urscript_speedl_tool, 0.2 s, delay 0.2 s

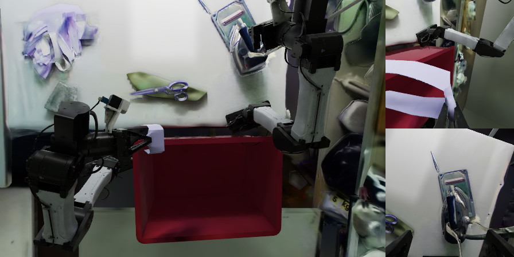R 271 696 231, -17 88 45, 94 0 35, 95. L -73 612 -90, 88 48 0, 48 -87 5, 9. Camera 1017, 8 99 -10, 100 -8 0

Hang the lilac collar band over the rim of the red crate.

speedl(in_tool([0.000, 0.000, 0.000, 0.00, 0.00, 0.00]), a=5) # right
rq_move(0) # right
speedl(in_tool([-0.002, -0.001, 0.000, 0.01, -0.01, 0.01]), a=5) # left
rq_move(255) # left
